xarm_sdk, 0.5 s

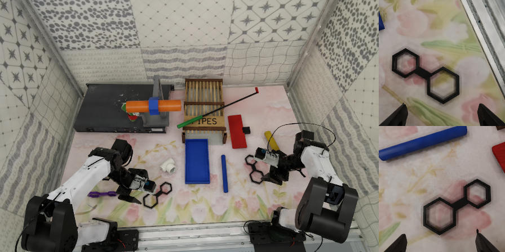R 214 -298 79, 18 47 -87, 93 -37 -1, 76. L 150 182 81, -19 -45 -87, -92 39 1, 77. Camera -138 5 928, 57 -1 -82, -5 -100 -2
right.set_servo_cartesian([213.8, -298.3, 79.1, -179.6, -30.1, 67.9])
right.set_gripper_position(709)
left.set_servo_cartesian([149.9, 181.6, 81.4, 179.7, -29.2, -112.5])
left.set_gripper_position(717)

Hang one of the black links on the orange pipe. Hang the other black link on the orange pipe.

right.set_servo_cartesian([224.2, -295.2, 52.8, -181.9, -30.0, 68.0])
right.set_gripper_position(718)
left.set_servo_cartesian([156.9, 171.0, 53.9, 182.6, -28.9, -113.4])
left.set_gripper_position(722)
